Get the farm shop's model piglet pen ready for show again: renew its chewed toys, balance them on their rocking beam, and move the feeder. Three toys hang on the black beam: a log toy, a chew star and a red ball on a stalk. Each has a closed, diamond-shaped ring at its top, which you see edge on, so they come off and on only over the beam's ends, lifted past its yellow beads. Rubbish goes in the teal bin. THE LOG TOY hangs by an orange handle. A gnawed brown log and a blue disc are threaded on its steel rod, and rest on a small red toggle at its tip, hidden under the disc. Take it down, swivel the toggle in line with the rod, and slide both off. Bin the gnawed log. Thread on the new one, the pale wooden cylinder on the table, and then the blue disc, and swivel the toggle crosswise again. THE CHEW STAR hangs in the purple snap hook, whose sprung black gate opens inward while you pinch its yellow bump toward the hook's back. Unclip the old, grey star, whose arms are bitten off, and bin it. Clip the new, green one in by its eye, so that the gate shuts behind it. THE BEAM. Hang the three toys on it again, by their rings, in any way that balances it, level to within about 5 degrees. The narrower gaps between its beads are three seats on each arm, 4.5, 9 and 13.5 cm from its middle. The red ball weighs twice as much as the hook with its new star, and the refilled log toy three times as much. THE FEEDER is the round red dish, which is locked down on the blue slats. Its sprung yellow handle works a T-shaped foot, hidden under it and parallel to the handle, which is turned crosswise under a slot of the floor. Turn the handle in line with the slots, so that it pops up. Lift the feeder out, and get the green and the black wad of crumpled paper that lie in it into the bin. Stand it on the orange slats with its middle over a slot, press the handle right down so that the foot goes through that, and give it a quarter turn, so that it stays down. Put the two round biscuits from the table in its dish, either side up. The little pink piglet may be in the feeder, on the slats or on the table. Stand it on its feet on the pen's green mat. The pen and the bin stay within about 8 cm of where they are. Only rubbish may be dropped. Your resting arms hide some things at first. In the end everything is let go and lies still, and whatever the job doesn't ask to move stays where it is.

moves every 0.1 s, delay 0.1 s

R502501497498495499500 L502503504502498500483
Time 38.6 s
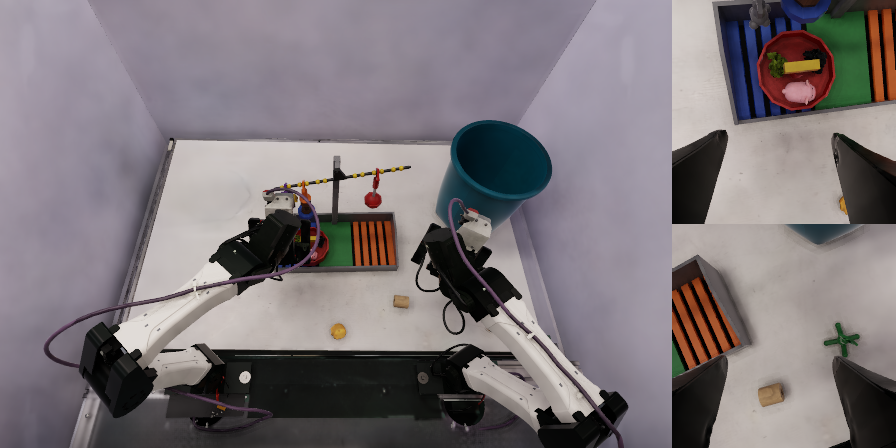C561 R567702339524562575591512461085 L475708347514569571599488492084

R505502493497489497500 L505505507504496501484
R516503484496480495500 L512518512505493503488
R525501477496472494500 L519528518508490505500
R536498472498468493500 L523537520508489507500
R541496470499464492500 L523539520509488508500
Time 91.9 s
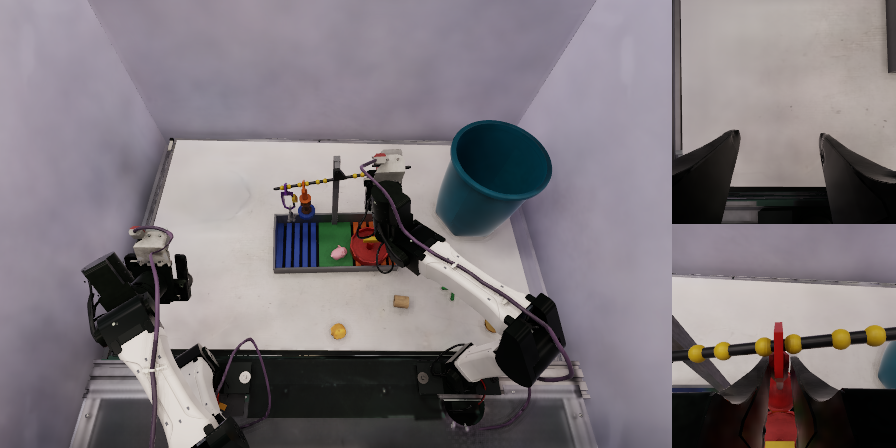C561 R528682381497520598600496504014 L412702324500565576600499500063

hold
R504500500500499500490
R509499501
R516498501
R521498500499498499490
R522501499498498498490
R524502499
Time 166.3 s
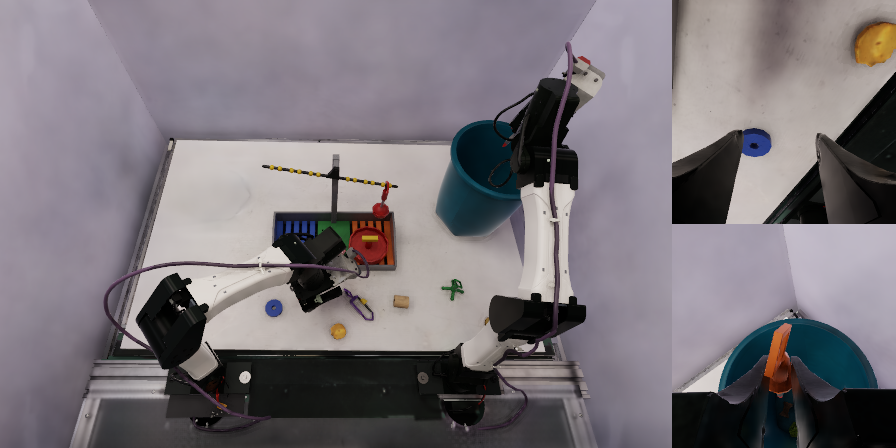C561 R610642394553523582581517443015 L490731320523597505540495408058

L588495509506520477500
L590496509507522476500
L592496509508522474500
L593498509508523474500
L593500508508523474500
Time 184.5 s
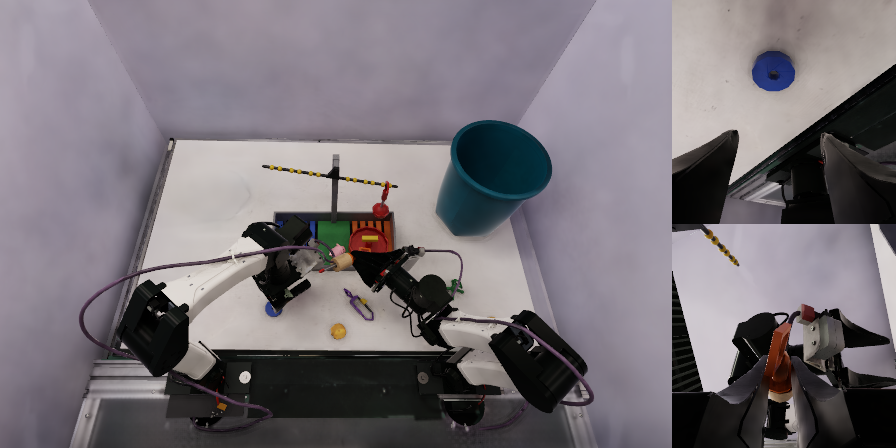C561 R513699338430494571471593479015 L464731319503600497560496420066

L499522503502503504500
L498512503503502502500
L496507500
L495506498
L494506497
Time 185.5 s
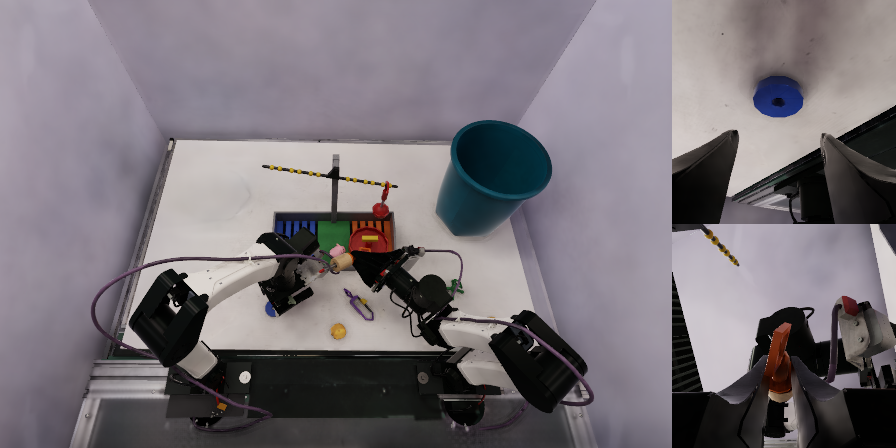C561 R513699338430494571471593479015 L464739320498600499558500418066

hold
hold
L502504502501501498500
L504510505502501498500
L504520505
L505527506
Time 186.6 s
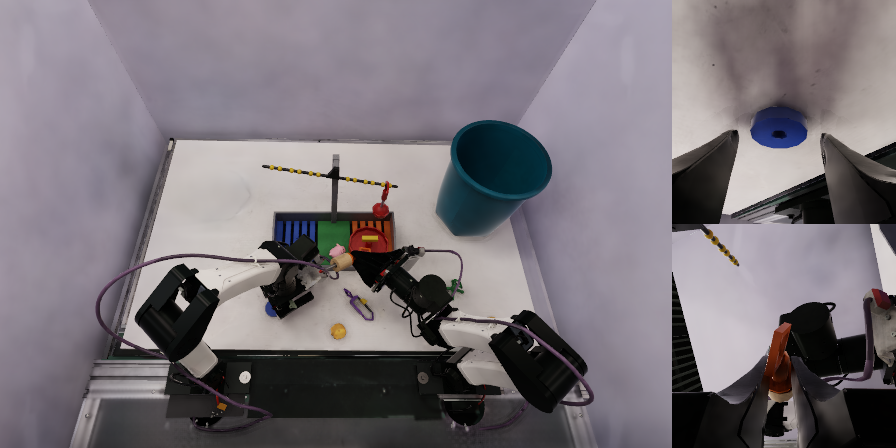C561 R513699338430494571471593479015 L464748320499600500557501418066

L500506500
L499506499
L499506499
L499505499
L499503499
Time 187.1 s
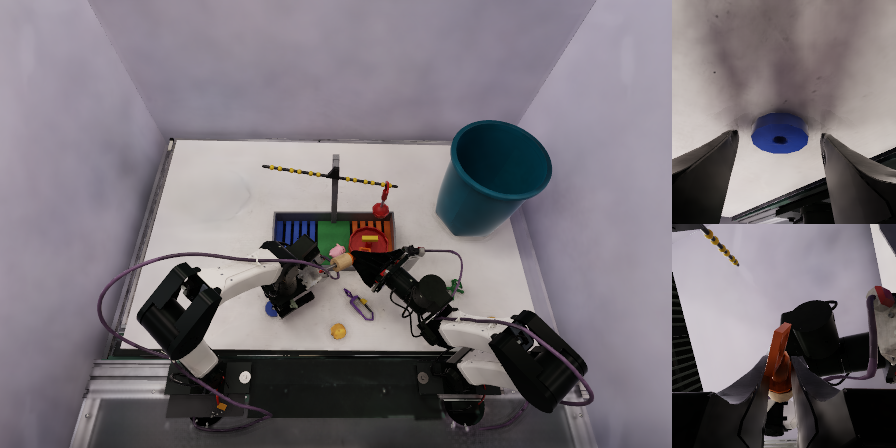C561 R513699338430494571471593479015 L465749321499600500557501418066

hold
hold
hold
L501500500500500499460
L501500500500500500460
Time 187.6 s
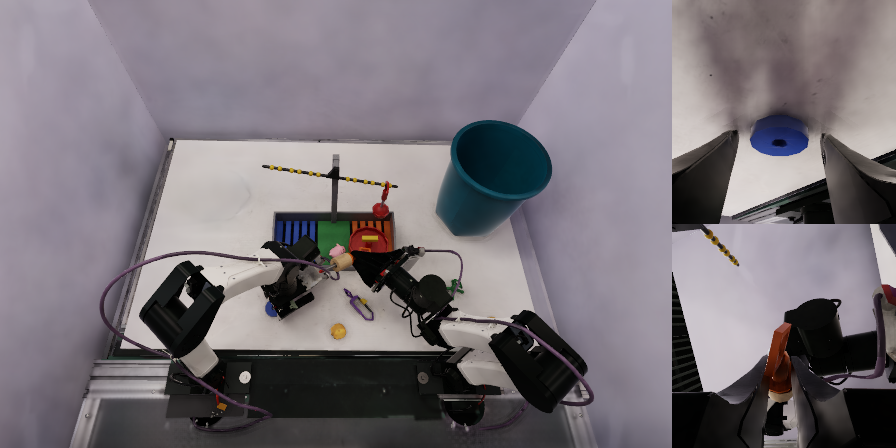C561 R513699338430494571471593479015 L464750320498600499557501418061

L501500500500500500460
L500499500500500500460
L500499500500500500460
L500500500500500500460
L499493498499500501490
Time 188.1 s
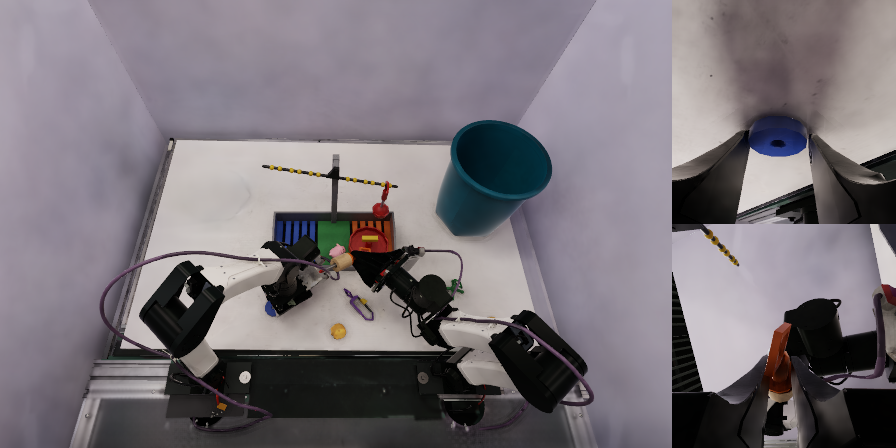C561 R513699338430494571471593479015 L465750320498600499557501418046

L497487496498499501490
L497472496500498498490
L498456497503497495490
L500437499511493485490
L500423499517489476490
L503418496520486469490
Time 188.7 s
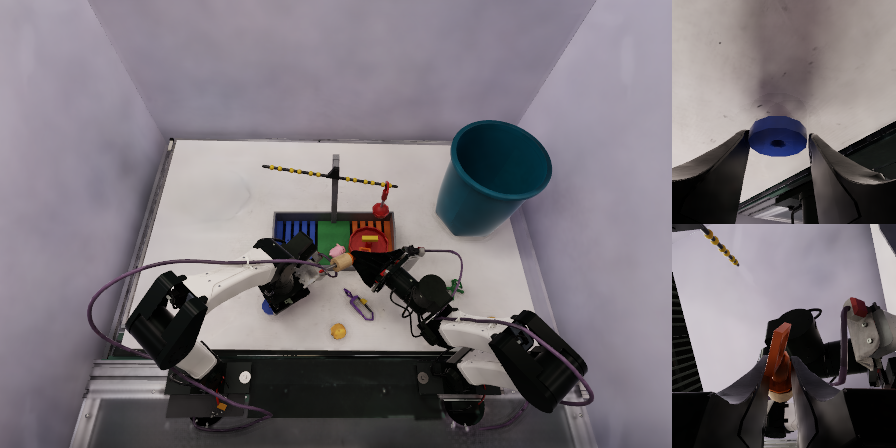C561 R513699338430494571471593479015 L464740320504600504558502418046

L506419493519485466490
L514424490517486464490
L521426492515486462490
L531423495515487459490
L539418499516488455490
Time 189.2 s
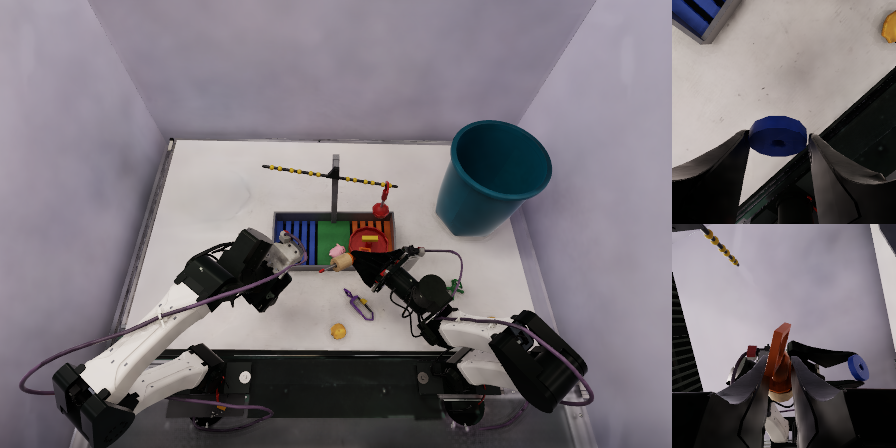C561 R513699338430494571471593479015 L465712318539586533569497428046

L549416502517490453490
L555415502517493451490
L557428504515496457490
L553442508512497464490
L544468514507497476490
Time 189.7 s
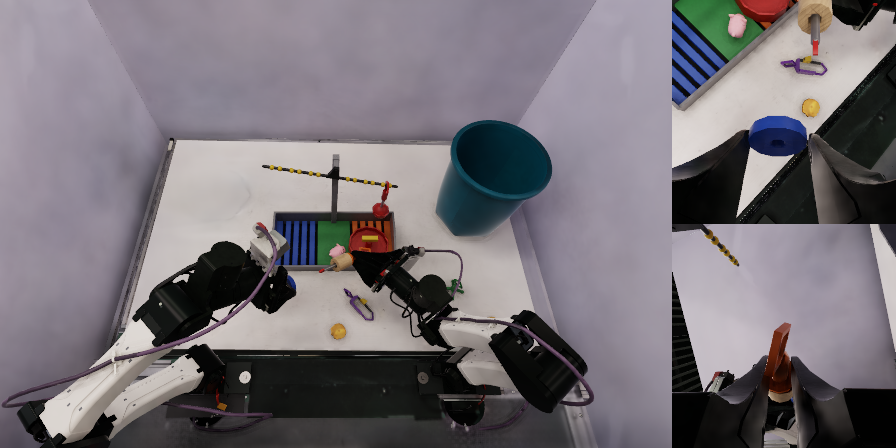C561 R513699338430494571471593479015 L480689315569553549568476430046

L536485519504497485490
L527492520503496491490
L520494517503497493490
L514489511504498493490
L510486508504498492490
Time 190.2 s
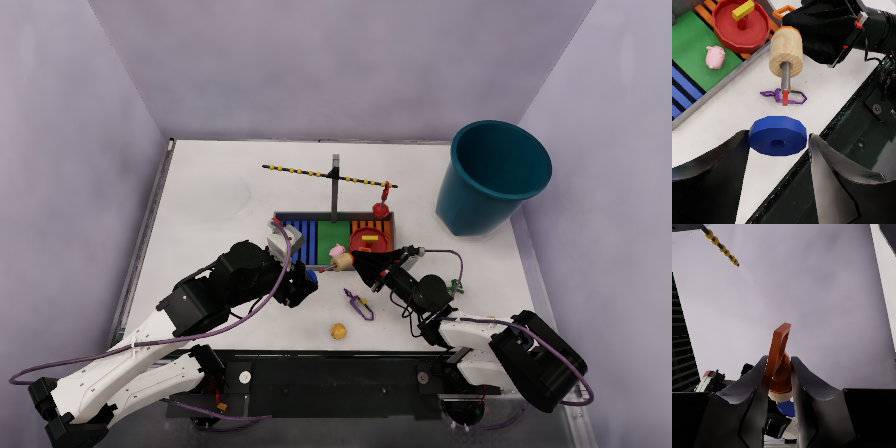C561 R513699338430494571471593479015 L490689319573547549566471431046

L508485507504498493490
L507486506503498493490
L506487505503498494490
L506487505503498494490
L505489505503498494490
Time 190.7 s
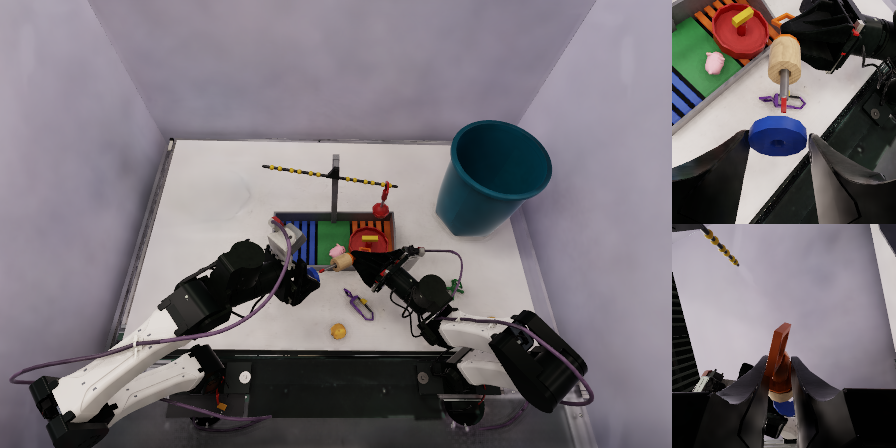C561 R513699338430494571471593479015 L491688320574545550566470431046

L504491504502499495490
L502494503502499497490
L501496501
hold
hold
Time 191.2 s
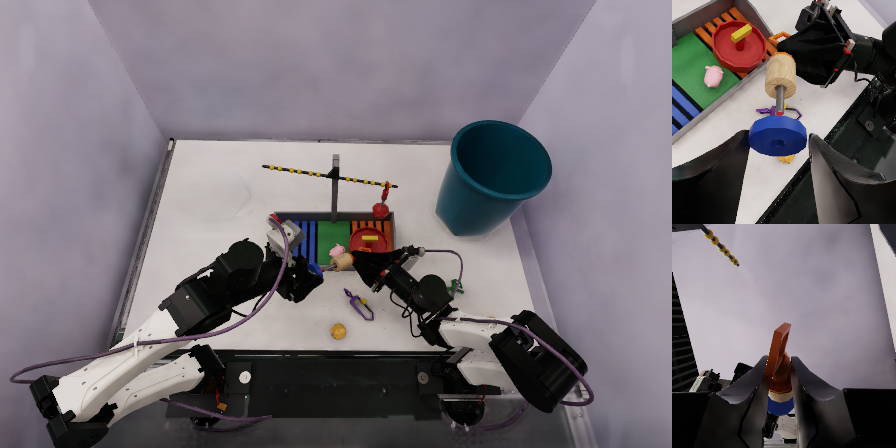C561 R513699338430494571471593479015 L492685321575540552565469431046

hold
L499501499
L499501499
L499501499
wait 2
L499501499
hold
L501501499
L502502500499500499490
L503503501
L504504502
L504501503
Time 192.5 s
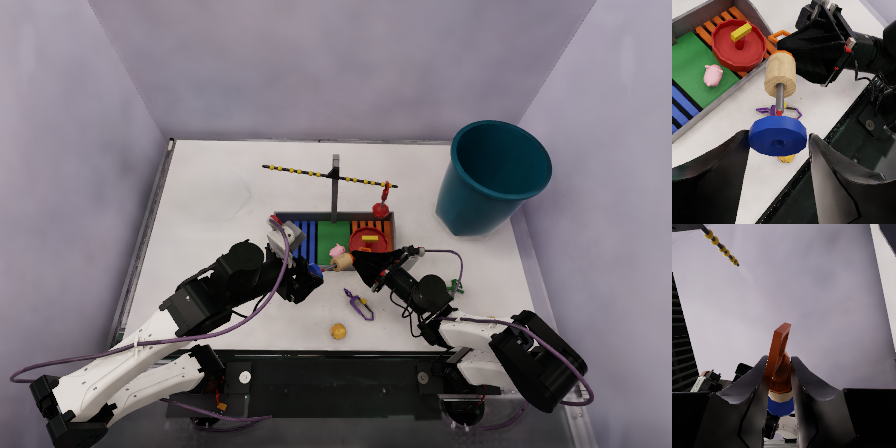C561 R513699338430494571471593479015 L492686321575540552565469431046

L504498503
L504498503
L503499502
L503499502
L503499502
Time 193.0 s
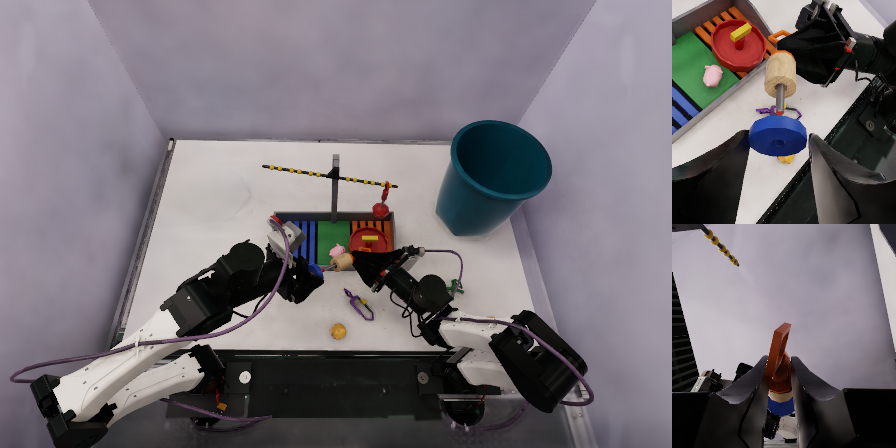C561 R513699338430494571471593479015 L493686321575540552565469431046

L503499502
L502500502
L502500501
hold
hold
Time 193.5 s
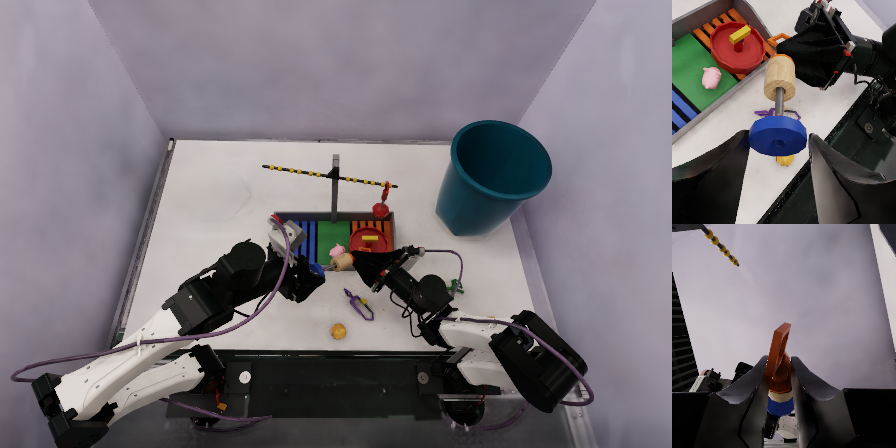C561 R513699338430494571471593479015 L493686321575539553565468431046

hold
L502500502
L505500504
L507501506500501501490
L508501506
L506498504
L503496502
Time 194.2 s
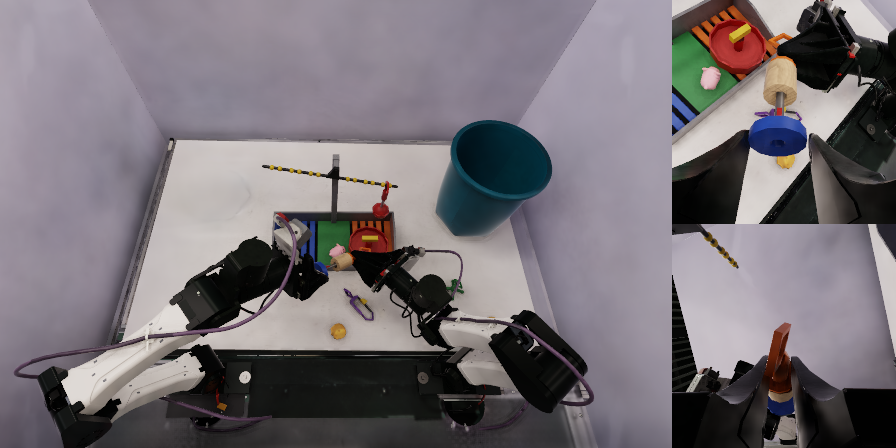C561 R513700338430495571471593478015 L495688323575541552565468432046

R499499499 L501495500
R499499499 L500495500
R499499499 L500495500
R499499499 L501494500
R499499499 L503495502
R500499499 L506496504
L507498505
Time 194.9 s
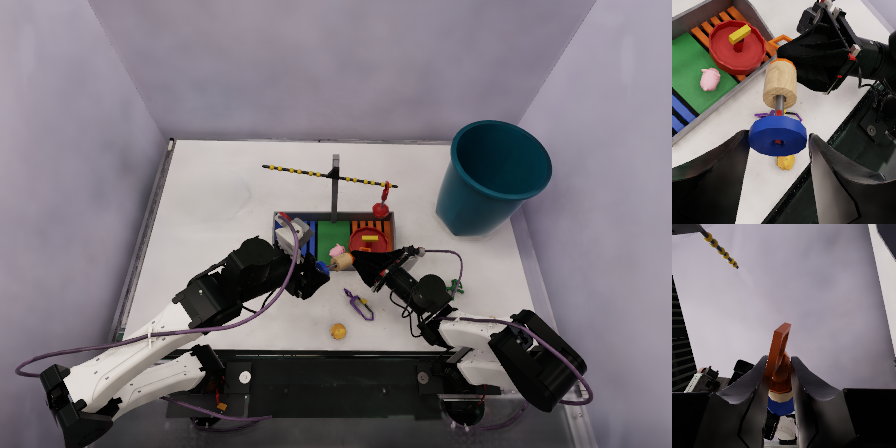C561 R513700338430495571471593478015 L496688323575541552565468432046

R500499499 L508499505
R500498499 L505498503
R500498499 L503498501
L502497500
L501497500
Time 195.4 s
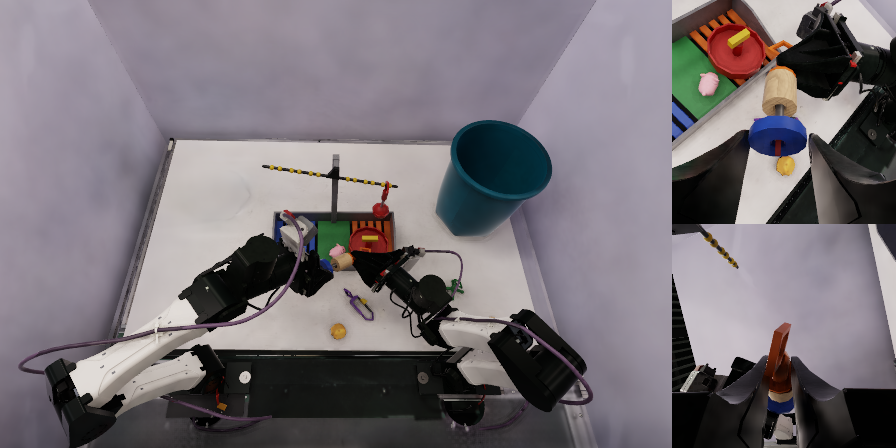C561 R513700338430495571471593479015 L498689325575541552565468431046

L501497500
L501497500
L501497500
L501498500
L501498500
L501498500
L501498500
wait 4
L502500502
L505500504501500500490
L509502506502501500490
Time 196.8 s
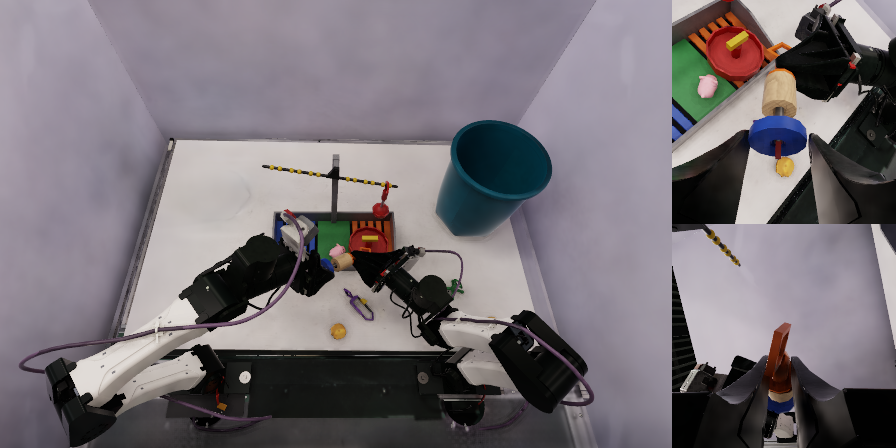C561 R513699338430494571471593479015 L498688325575540552565468431046

L511503507
L510503507
L509504506501500501490
L506502504
L503500503
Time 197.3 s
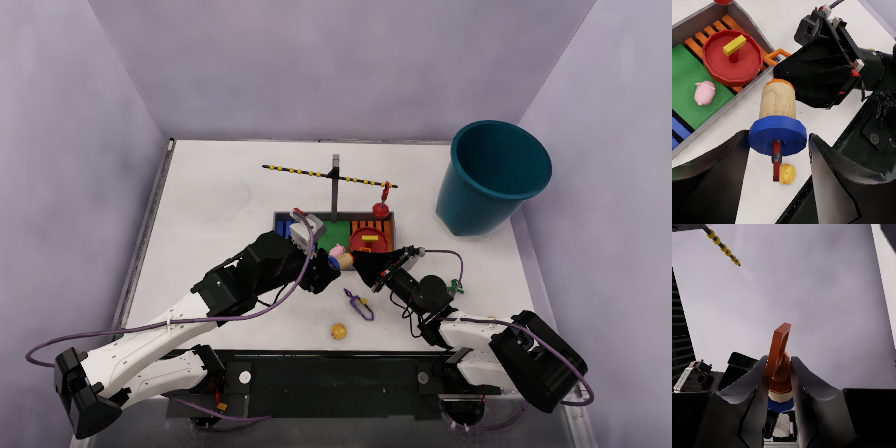C561 R513699338430494571471593479015 L502690327576541551564469430046

L500499502
hold
hold
hold
hold
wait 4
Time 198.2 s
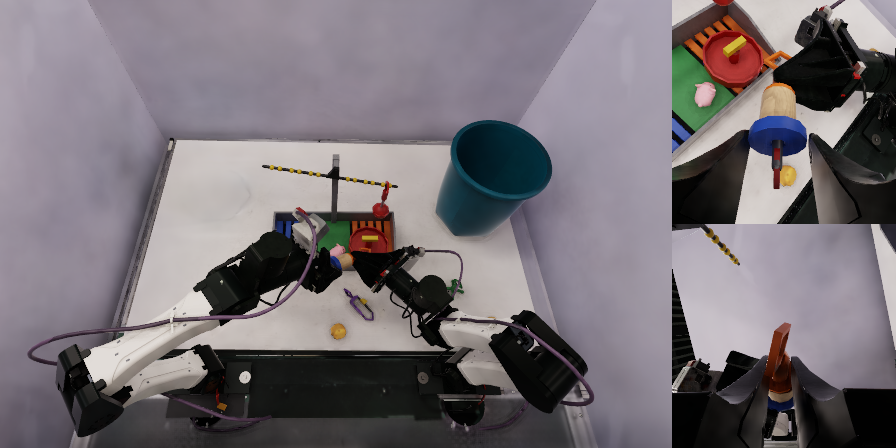C561 R513699338430494571471593479015 L503690327575541551564470430046

hold
L500499500501500499514
L500499500501500499513
L500499500501500499512
hold
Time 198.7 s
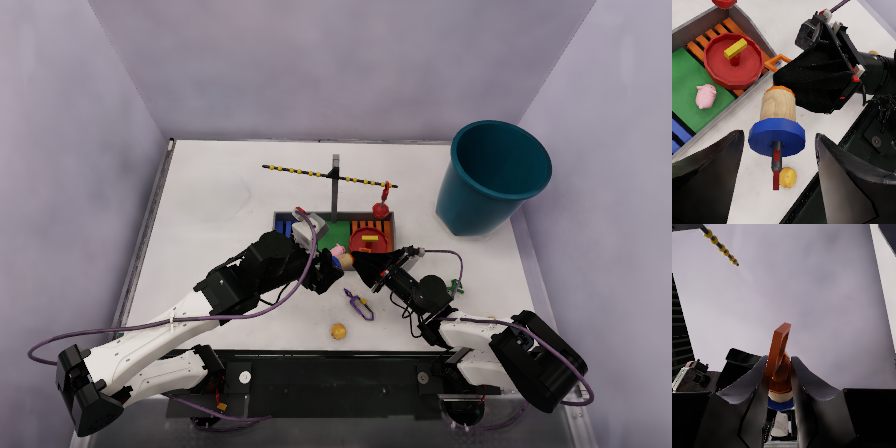C561 R513699338429494571471593479015 L503690328575540552564470430056

L499502499
L499503498
L499503498
L494501496499500501500
L489500494
L483496492
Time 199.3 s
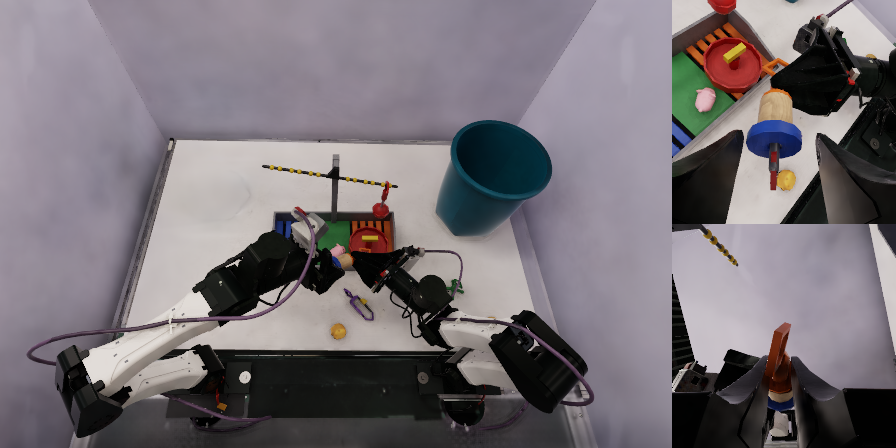C561 R513699338429495571471593478015 L503688327576538552564470429058

L479495490
L480495491498500502500
L482495493498500502500
L488498495497500502500
L493501496497501502500
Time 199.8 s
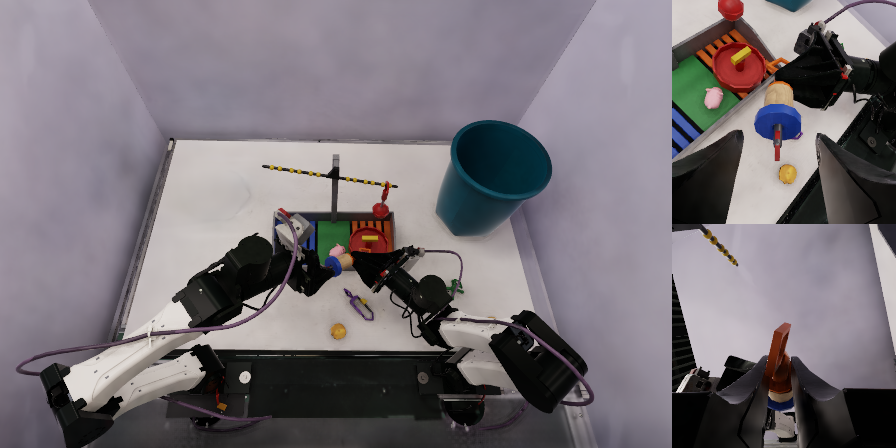C561 R513699338429495571471593478015 L497683325576535555564471429058

L497503497497501502500
L498504497497501502500
L498503497497501502500
L498503497497501502500
L498503498497501502500
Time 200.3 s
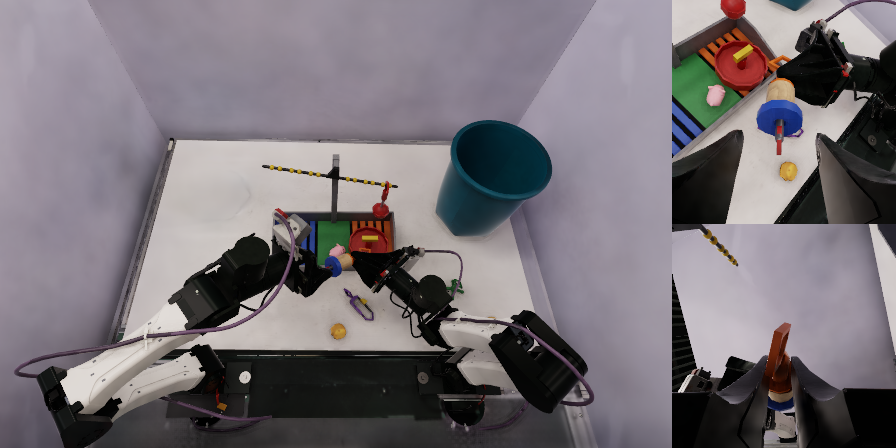C561 R513699338429495571471593478015 L496683325576536555565471430058

hold
hold
hold
L502501500
hold
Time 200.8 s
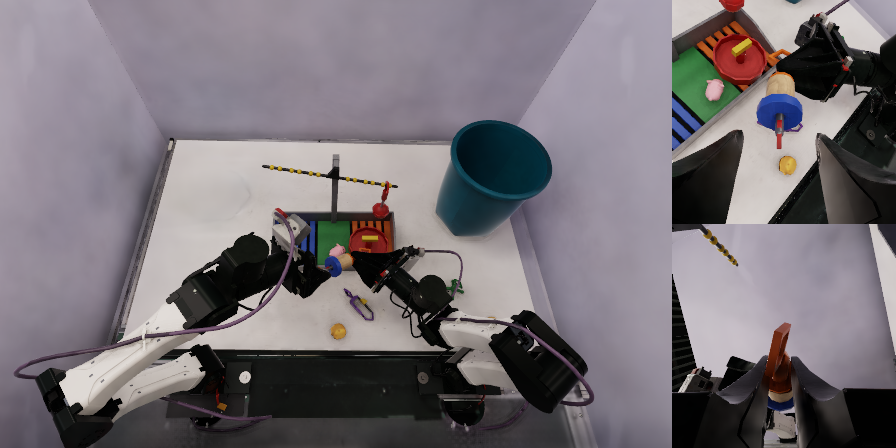C561 R513699338429495571471593478015 L495684324576538553565470430058

hold
hold
hold
hold
hold
L500500500500500500460
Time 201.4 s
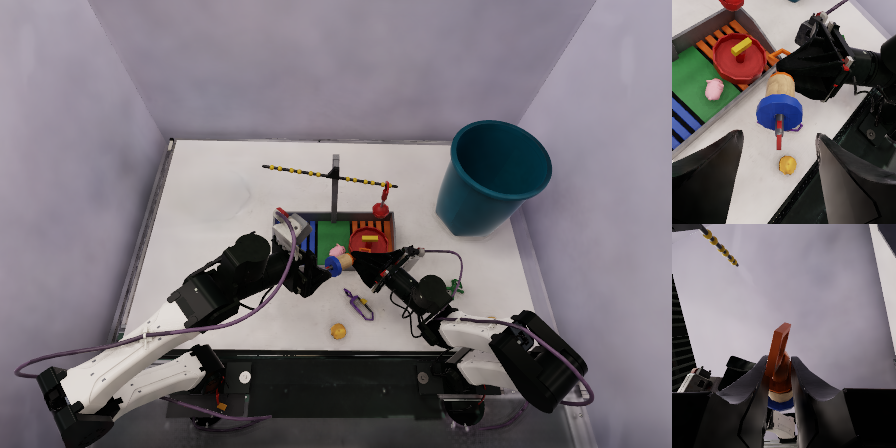C561 R513699338430495571471593478015 L496684324576538553565470430058

L500500501500500500460
L500500501500500500460
L500500500500500500480
L500499500500500499485
hold
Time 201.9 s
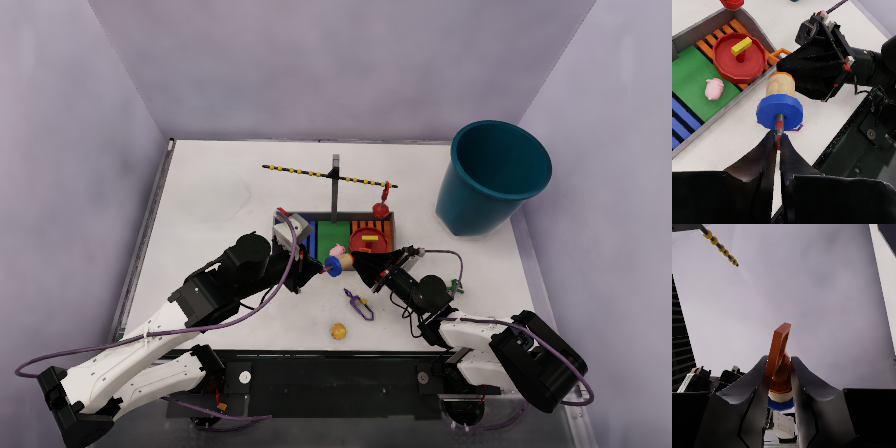C561 R513699338430495571471593478015 L496684324575539553565470430001

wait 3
L500501499
L499504498
L499508496500499498500
L498512495
L498517493
L498518493498499499500
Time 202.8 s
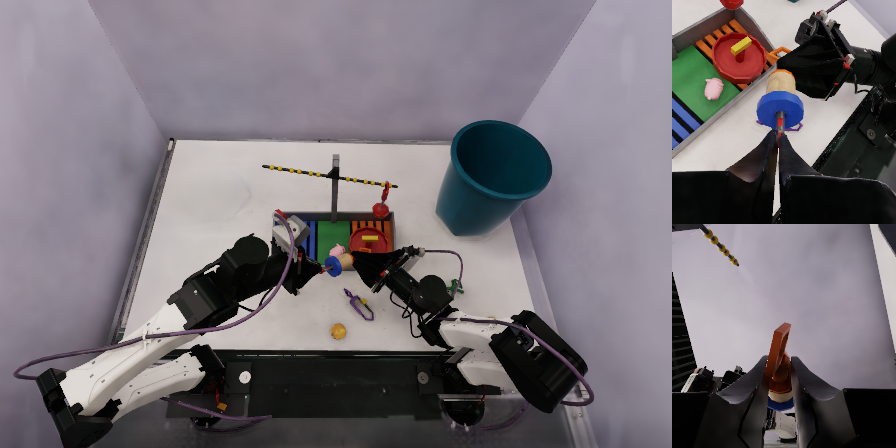C561 R513699338430494571471593479015 L495685324576538553564470430000

L499515495
L499511497
L500510498
L500509498
L501509499
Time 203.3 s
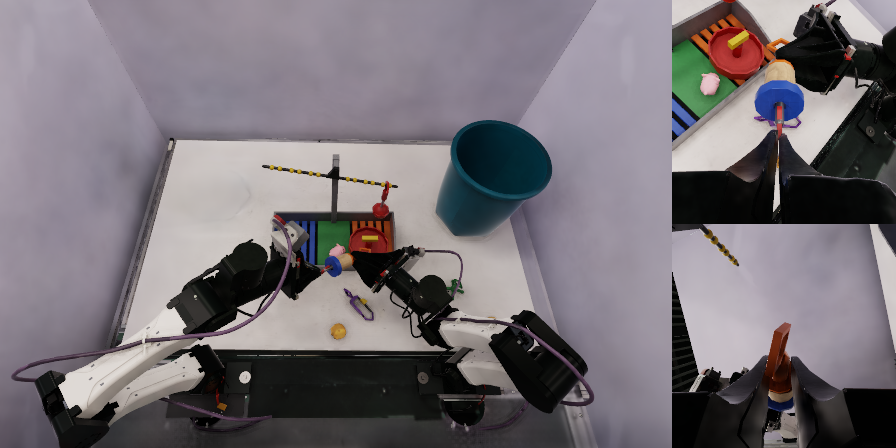C561 R513699338430494571471593479015 L495687322577537553564468430000

L502509501
L503510502
L505512503
L504513503
L503513502
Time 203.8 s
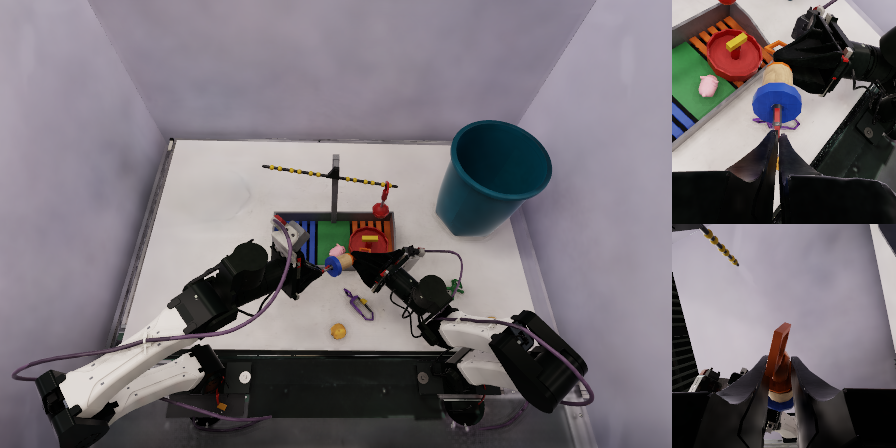C561 R513699338430494571471593479015 L496687322577536552563468429000

L502513502
L501513501
L501513501
L501513501
L501512501
L500510500
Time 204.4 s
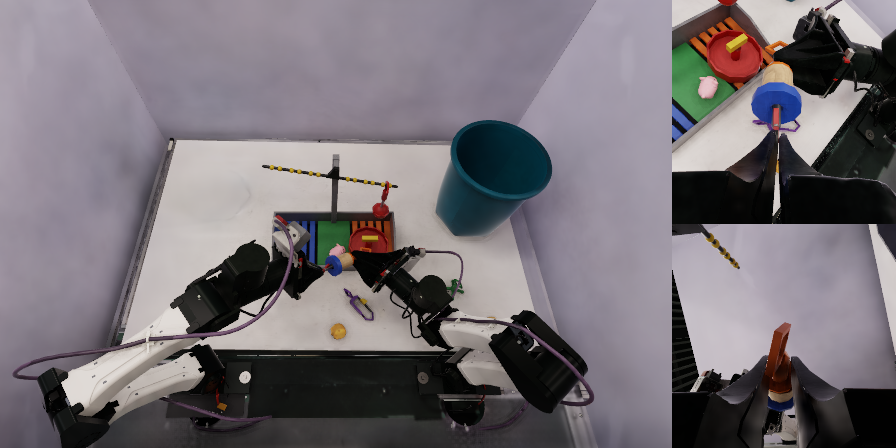C561 R513700338430495572471593479015 L496688323577536553563468430000

L500505501
hold
L500497501
L499497501
L500497501
